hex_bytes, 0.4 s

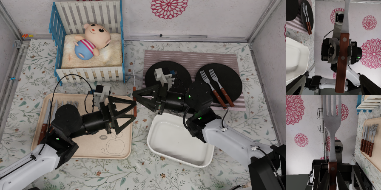R -2 607 308, -98 1 19, 1 100 0, 13. L -18 619 259, 94 5 33, 3 -100 6, 91. Camera 858, 2 89 45, 100 -3 0

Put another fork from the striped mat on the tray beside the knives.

800800800800800800FFF80780B8057F280180100C
